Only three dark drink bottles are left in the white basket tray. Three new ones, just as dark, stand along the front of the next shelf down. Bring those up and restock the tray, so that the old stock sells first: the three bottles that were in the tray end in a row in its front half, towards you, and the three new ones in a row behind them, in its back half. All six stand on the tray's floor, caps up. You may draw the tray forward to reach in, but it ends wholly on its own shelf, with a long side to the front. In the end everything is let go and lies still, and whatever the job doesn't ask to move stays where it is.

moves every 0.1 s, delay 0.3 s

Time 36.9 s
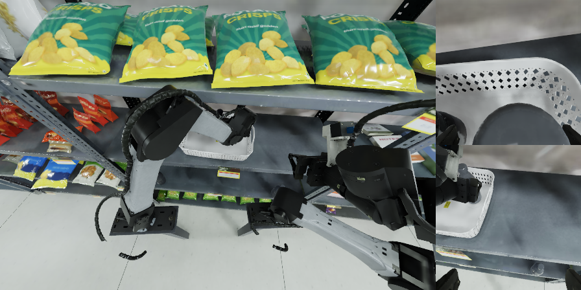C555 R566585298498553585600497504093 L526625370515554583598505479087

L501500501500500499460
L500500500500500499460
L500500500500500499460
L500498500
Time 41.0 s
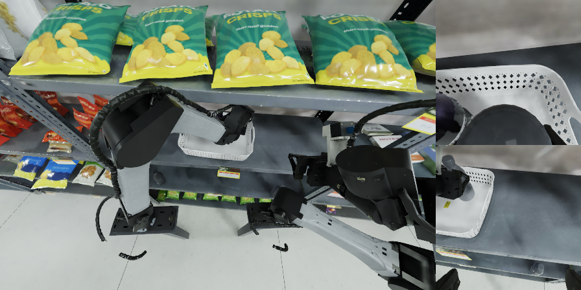C555 R566585298498553585600497504093 L520615363519552584598500479056

L457516473498496504490
L467525481498496505490
L474531486498497505490
L486529493499498504490
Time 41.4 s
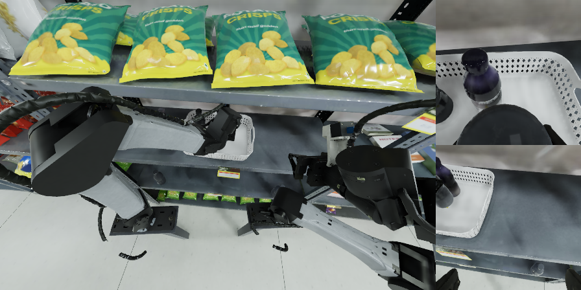C555 R566585298498553585600497504093 L507611352517551585598499481056

L492525497
L497523499
L497527499498500503490
L495529497496500504490
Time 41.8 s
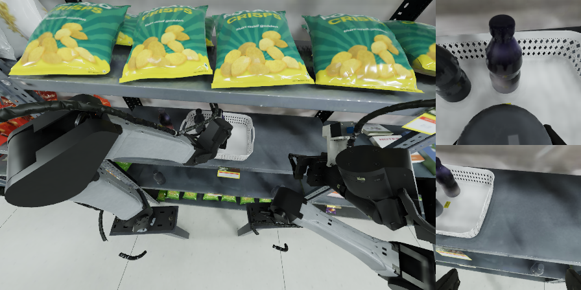C555 R566585298498553585600497504093 L501617348514551585599501483056

L495527497496500505490
L495523497496500504490
L495521497497500504490
L495520496496500504490
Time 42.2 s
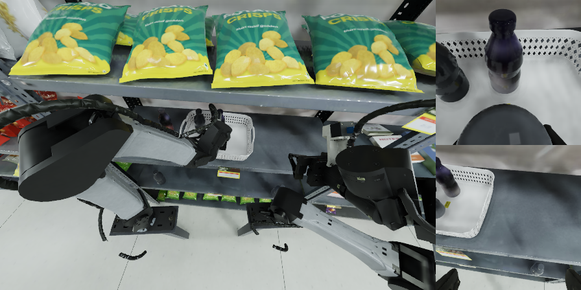C555 R566585298498553585600497504093 L501619349514550585599501484056

L495520496496500505490
L495521496496500505490
L495521496496500505490
L495518496496500504490
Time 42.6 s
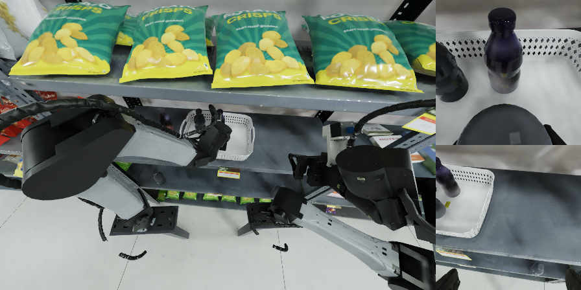C555 R566585298498553585600497504093 L501619349514550585599500484056

L496511497498500503490
L498504499
hold
hold
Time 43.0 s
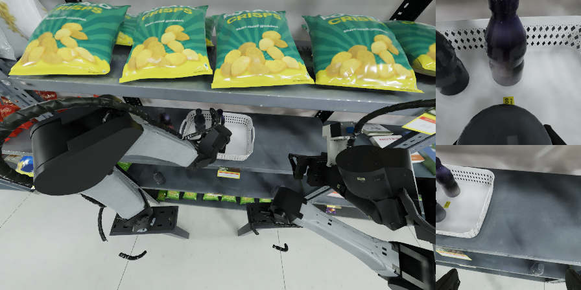C555 R566585298498553585600497504093 L500624348512553584599503484056

hold
hold
hold
L500500500500500500531
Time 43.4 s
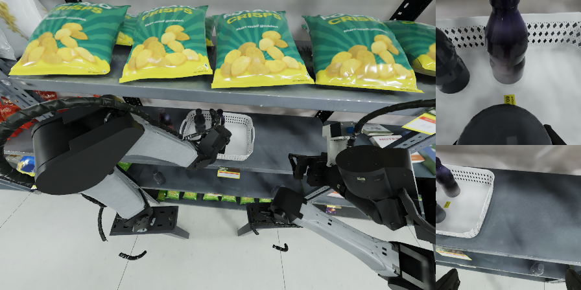C555 R566585298498553585600497504093 L500624348512553584599504484056

L500500501500500500531
L500499501500500500527
L499503499
L499505498498501502500
L498505498497501502500
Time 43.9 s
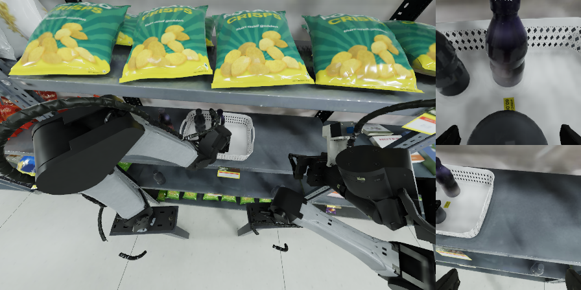C555 R566585298498553585600497504093 L500623348512551585599502484085

L498505498497501502500
R500500501500503500500 L496504493497500503500
R501501502500505501500 L495503489497499503500
R502505505500511500500 L494498480496500503500
R502508508499515500500 L492492473497500502500
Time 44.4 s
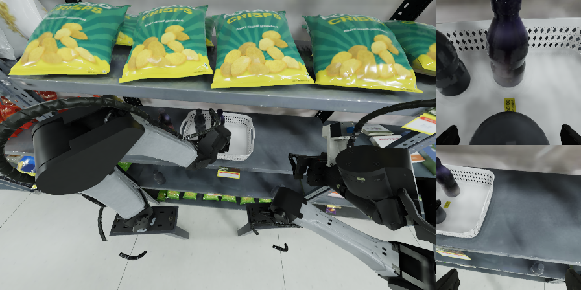C555 R566585298498553585600497504093 L499624348511552584599504484085

R505513512499523499500 L486489465495503503500
R507514516499527498500 L479491461493504504500
R513519520499533496500 L466496462489505506500
R517521523499535495500 L459500462485507507500
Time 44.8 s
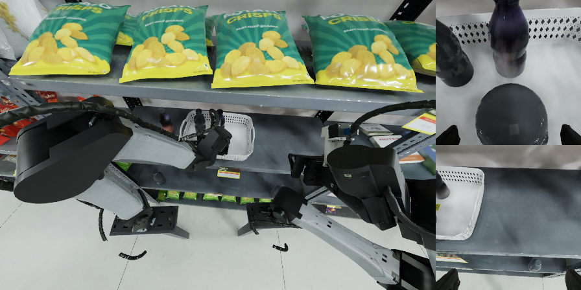C555 R567588299511555583599496490093 L498621342512555583598505483085

R524532522494535494500 L448504466481508507500
R529541521489534493500 L439508470478508508500
R524550515482524500500 L432510471478506506500
R516556512476515509500 L431512468478506505500
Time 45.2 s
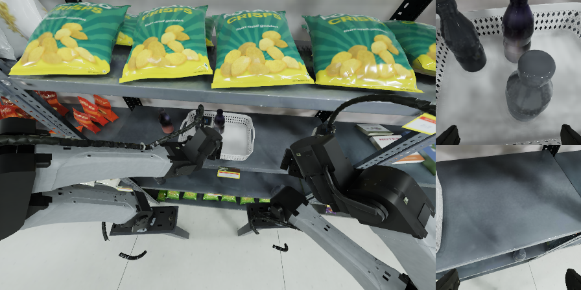C555 R572597303546559567587486453093 L487615334514561578598504479085

R508552508478509520500 L435511464481504502500
R502547508480504527500 L441509462484502500500
R495540511484496532500 L449507461489499498500
R492534512488491536500 L454504461492496497500
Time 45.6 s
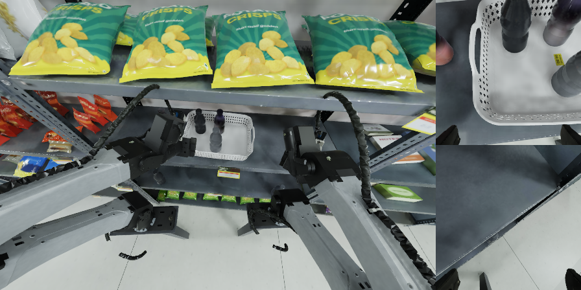C555 R582614302560574529568471433093 L461611330508570571599503486085

R492525516495485538500 L461501462496493496500
R493518520501482539500 L465498464499490495500
R494515521509478538500 L473497468501488496500
R495513520516476538500 L478494472503487496500
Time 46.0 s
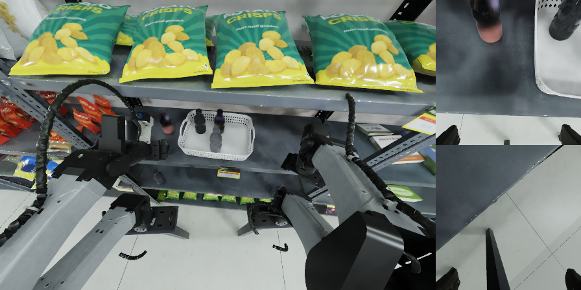C555 R583627301531595508572482433093 L440607321498571570600501502085

R499511519524476534500 L485492477504489497500
R502510519531476530500 L487491480505489497500
R508510518537477521500 L492490485506491499500
R513510518540478515500 L495488489506494499500
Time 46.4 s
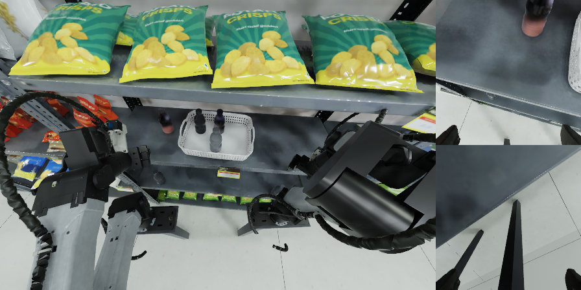C555 R587635302491599514579515440093 L427606312483569570597499525085

R518512515542479505500 L500490494505497500500
R522514512542480498500 L501491496504498499500
R524516507541481488500 L505492500504502500500
R525517505539481482500 L505492501504502500500
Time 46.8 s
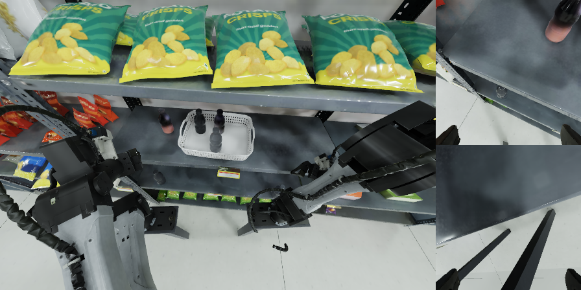C555 R593643303468586539579547461093 L422605307473567569592498539085

R526520502537481474500 L505492502504503499500
R528523499535481468500 L505492502503503499500
R528530494532485464500 L505493502503503500500
R529535491529489463500 L506493503503504500500
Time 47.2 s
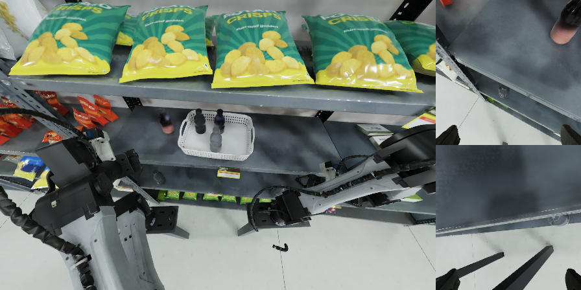C555 R600651302469575559587547485093 L422605306472566569592498539085

R521545491525497469500 L505494503503503500500
R515553493523504476500 L504496502502502500500
R502557500520507483500 L502497501
R495558505517507487500 L501498501
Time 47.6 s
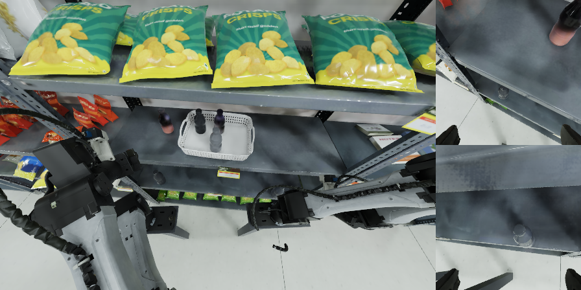C555 R609666296486564576599516505093 L423604306473565571592496538085

R489552511514505489500
R487549513512504491500
R486542514511504493500
R481537514511504496500 L498500499
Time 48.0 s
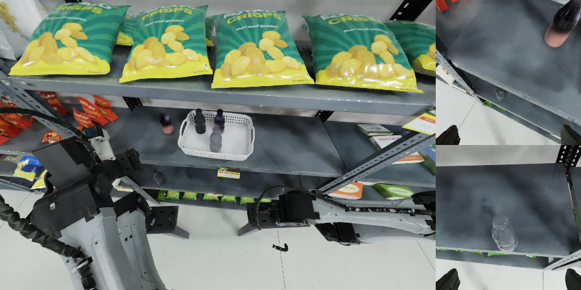C555 R607688295498555584600504500093 L424603307474564572593496536085

R481527513510504498500 L498500499
R482521512509503499500
R486510511509503501500
R488505510508503502500
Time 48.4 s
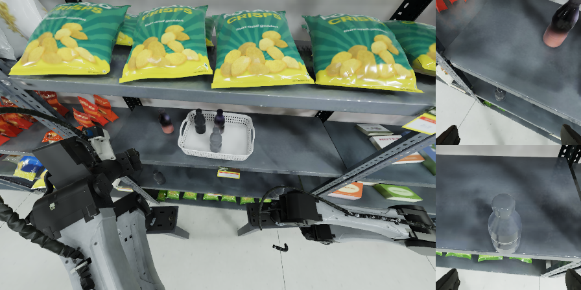C555 R603703297503552586600498498093 L424603307475565572593496536085

R490497508508503504500
R490494508508502505500
R490492508508502506500
R489492508507502506500
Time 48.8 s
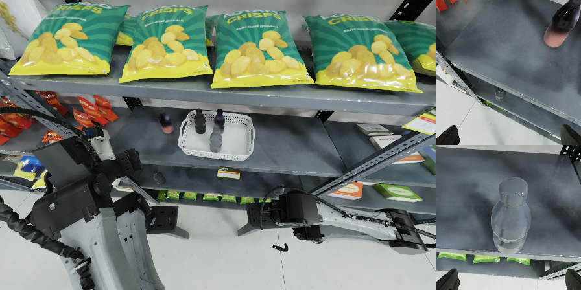C555 R600709298506550586600493497093 L424603307474565572593496537085

R487491508507502507500
R486491508507502507500
R486492507507501507500
R487494506505501506500
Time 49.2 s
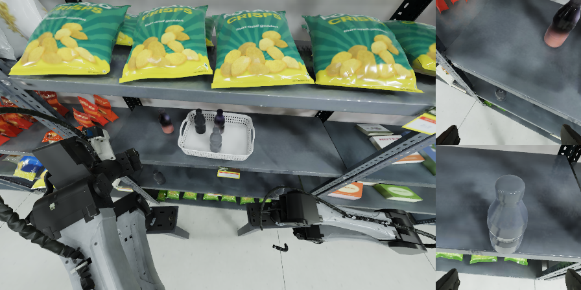C555 R601709298507549587600492496093 L423603307474565572593496537086

R491495504503500505500
R495497502
hold
hold
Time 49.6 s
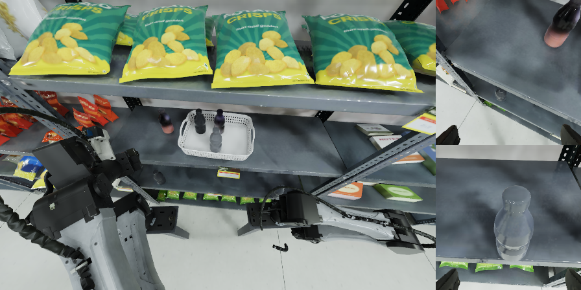C555 R599708300506545589600496495093 L423603307474564572593496537086

hold
hold
hold
R502501499
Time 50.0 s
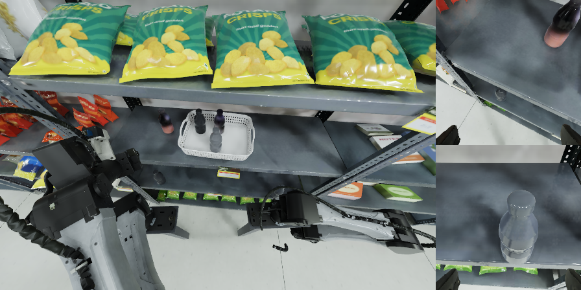C555 R597708300505544590600499495093 L423603307474564572593496537086

R502501499
R502501499
R502501499
R502501499
R502501499
R502501499
R502501499
R502501499
R502501499
R505502500500501499500
R508503502500502498500
R512505505499503498500
R514507509499504497500
R512509514500504498500
R508510519501504499500
R504511523501504501500
R504510525502503501500
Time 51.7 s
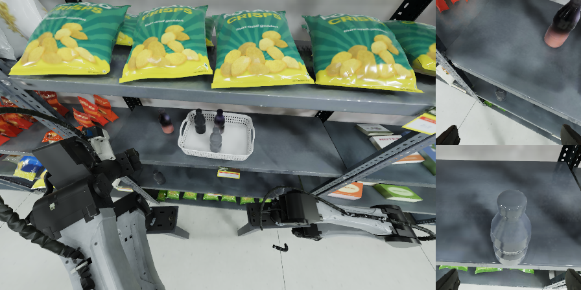C555 R602709302507546588600496494093 L423603307474564572593496537086

R506509524502503500500
R508509522502503500500
R510508520501504499500
R510508518501503498500
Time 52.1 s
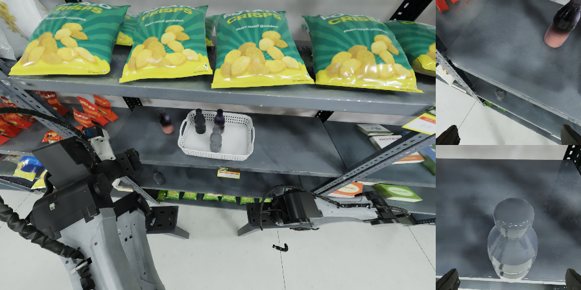C555 R600713310504546589600499496093 L423603307474564572593496537086

R507506515501503498500
R506506512501503497500
R505504508501503497500
R505503506501502497500
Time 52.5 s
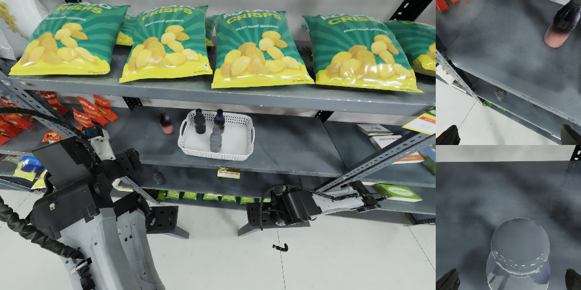C555 R600716316503546589600501497093 L423603307474564572593496537086

R506501503501502497500
R505500502500502497500
R504500501500502497500
R503500500500502497500
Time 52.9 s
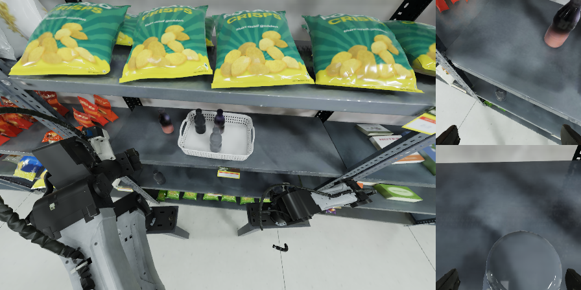C555 R600717318503545589600501496093 L423603307474564572593496537086

R503500500500501497500
R502500500500501497500
R501500500501501497460
R500500500501501498460
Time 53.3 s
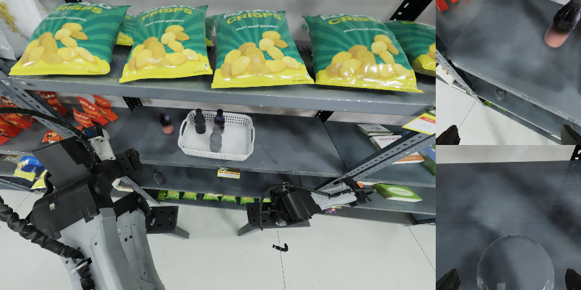C555 R601717319504546589600501495093 L423603307474564572593496537086

R500501500500500499460
R501500500500500499460
R500500500500500500460
R501500500500500499460
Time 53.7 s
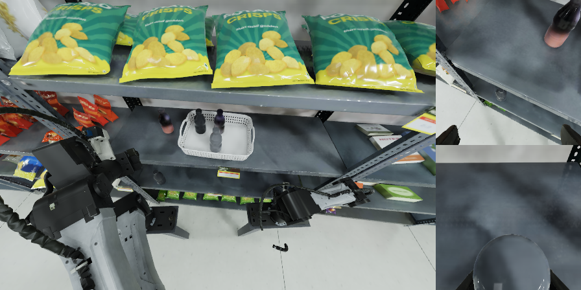C555 R601717319506545589600499494056 L423603307474564572593496537086

R500500500500500500460
R501496500
R501491500500500499490
R501480500
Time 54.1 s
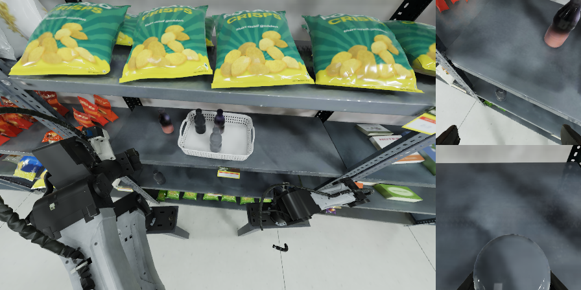C555 R601717319506545589600499494056 L423603307474564572593496537086

R501469501
R506464503502499498490
R514464506504498495490
R516474507504498494490
R512482506504498495490
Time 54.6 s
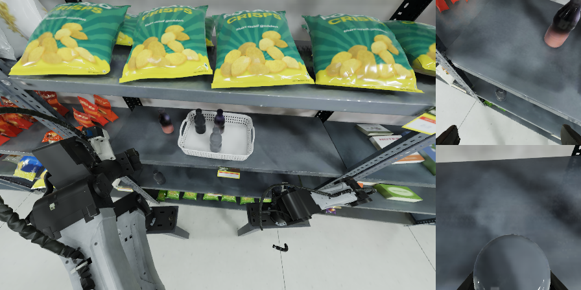C555 R597713317505549587600504493056 L423603307474564572593496537086

R507487505504498497490
R506488504504498497490
R506488504504498497490
R506488504504498497490
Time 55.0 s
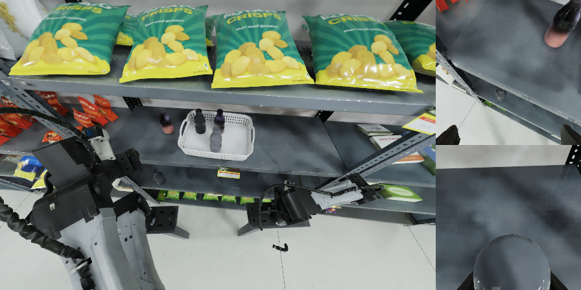C555 R599709317506548587600501493056 L423603307474564572593496537086

R505489504504498497490
R504490504503499498490
R502493503503499499490
R499495502
R499497502
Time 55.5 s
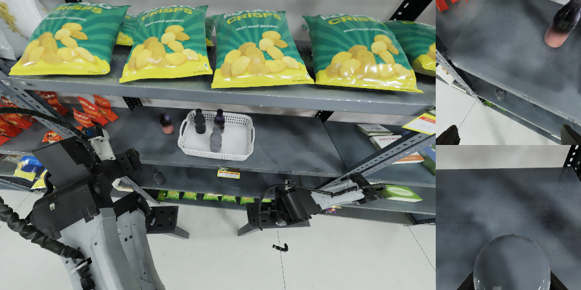C555 R601708318507548588600499493056 L423603307474564572593496537086

hold
hold
hold
hold
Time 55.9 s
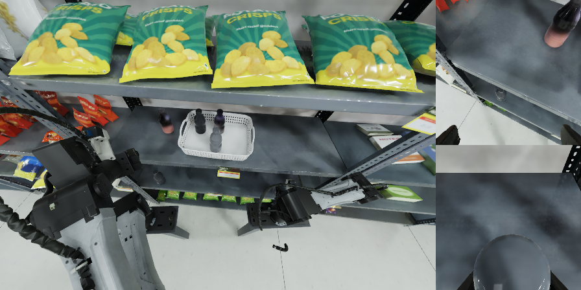C555 R601707318506546589600498494056 L423603307474564572593496537086

hold
R498500498500499501490
R496499497
R497496493499498502490
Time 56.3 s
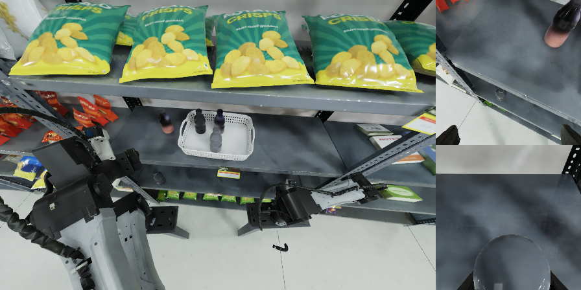C555 R601706319506545589600498494056 L423603307474564572593496537086

R497493490499498502490
R501488485499499503490
R501485481
R500479478500500504490
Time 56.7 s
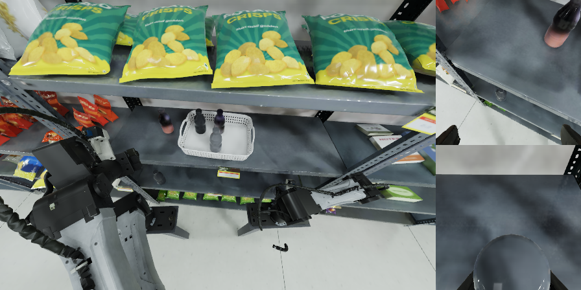C555 R601705318504545589600500495056 L423603307474564572593496537086

R498475476501500505490
R496470476501500505490
R494467477502500506490
R490463480502499507490
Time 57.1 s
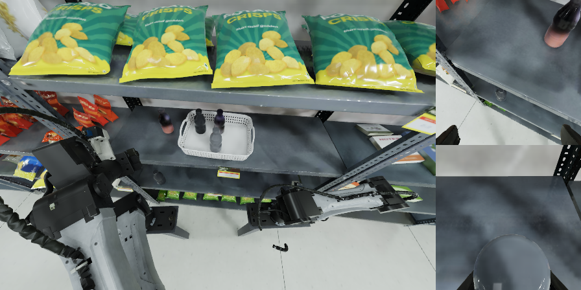C555 R605698311508546589600499492056 L423603307474564572593496537086

R488461482502498508490
R485457487502496508490
R483455490502495509490
R481452494502494510490
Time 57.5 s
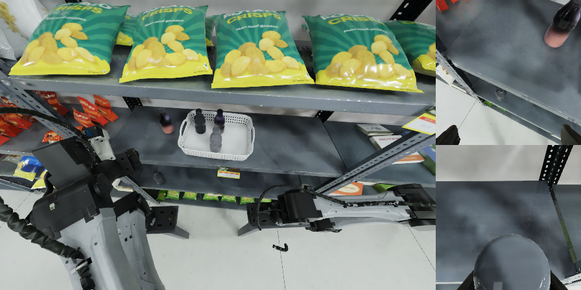C555 R609688304511546588599496490056 L423603307474564572593496537086

R479450496501493511490
R476448498500492512490
R474447498498492514490
R472447499496491515490
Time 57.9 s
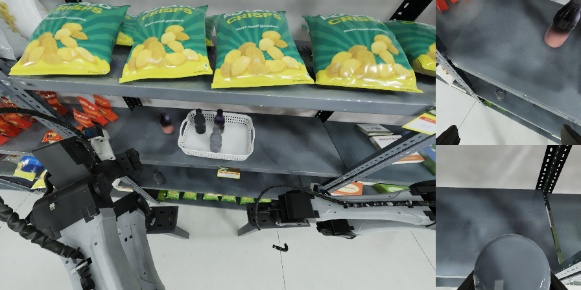C555 R611671301508545589600494494056 L423603307474564572593496537086

R469448499494491517490
R464447500492490518490
R462445501491489519490
R459441506490489518490
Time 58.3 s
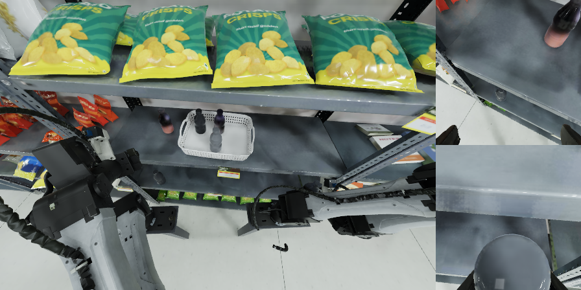C555 R610653300502546589600495500056 L423603307474564572593496537086

R459437509490489517490
R456435521493488514490
R455435530496488512490
R446441542502486511490
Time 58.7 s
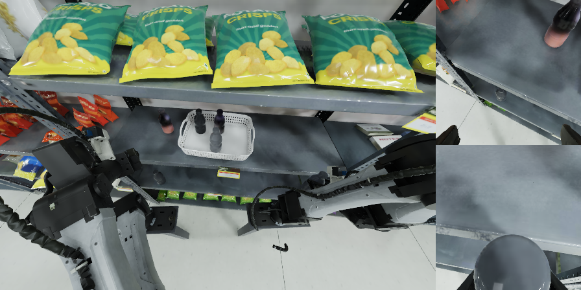C555 R604634304492552585599497511056 L423603307474564572593496537086

R443445549508485511490
R436449552514482515490
R432453551517480519490
R428456544515477523490
